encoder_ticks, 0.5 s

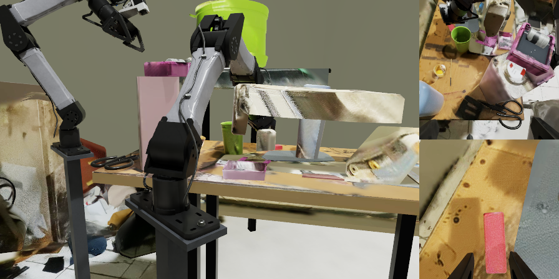R joints 27 133 108 -37 20 49, 521 -105 49, 54 -9 -84, -41 -90 -16, 37. L joints -26 60 89 -78 27 12, 171 149 345, 34 -65 -68, -77 -61 19, 92. Camera -265 -733 238, 63 75 -20, 77 -64 1
2356,3562,3280,1631,2271,2600,37,1756,2728,3060,1166,2352,2180,92

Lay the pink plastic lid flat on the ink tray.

2356,3544,3342,1550,2272,2597,38,1756,2728,3060,1166,2352,2180,92
